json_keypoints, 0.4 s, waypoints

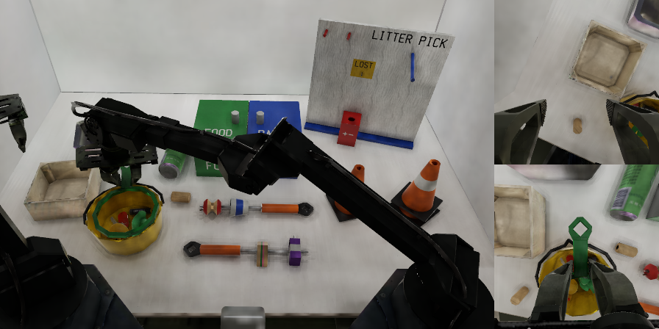R 306 262 98, 22 10 -97, 20 -98 -5, 22. L 272 467 211, 13 6 -99, 47 -88 1, 66. Camera -257 -6 697, 72 1 -70, 1 -100 0
{"right": {"points": [279.6, 250.8, 214.7, 301.4, 283.1, 99.2, 310.0, 241.7, 97.0]}, "left": {"points": [256.2, 460.0, 330.0, 292.2, 429.4, 211.5, 251.2, 505.4, 210.9]}}

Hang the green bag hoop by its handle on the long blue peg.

{"right": {"points": [330.1, 129.8, 326.4, 371.6, 200.6, 238.3, 377.9, 183.5, 229.8]}, "left": {"points": [256.2, 459.8, 330.1, 292.2, 429.1, 211.7, 251.3, 505.2, 211.0]}}
